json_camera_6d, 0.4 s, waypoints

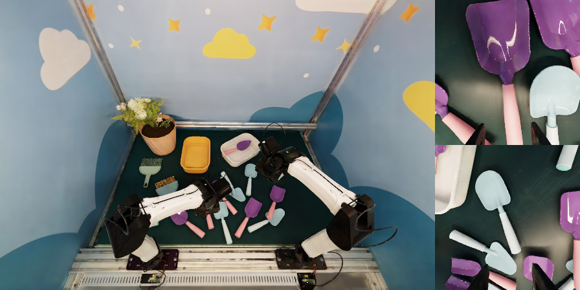R 212 134 826, -9 37 92, 78 60 -16, 44. L -50 289 799, -5 50 87, 98 -12 13, 44. Camera 872, 3 -65 -76
{"right": {"position": [0.212, 0.134, 0.826], "rotation": [0.613, -0.710, 0.346, 0.785, 0.598, -0.162], "gripper": 0.044}, "left": {"position": [-0.050, 0.289, 0.799], "rotation": [-0.172, -0.858, 0.484, 0.984, -0.124, 0.129], "gripper": 0.044}}

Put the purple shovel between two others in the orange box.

{"right": {"position": [0.224, 0.172, 0.812], "rotation": [0.535, -0.719, 0.445, 0.839, 0.516, -0.174], "gripper": 0.044}, "left": {"position": [-0.049, 0.307, 0.804], "rotation": [-0.221, -0.856, 0.467, 0.971, -0.151, 0.184], "gripper": 0.044}}
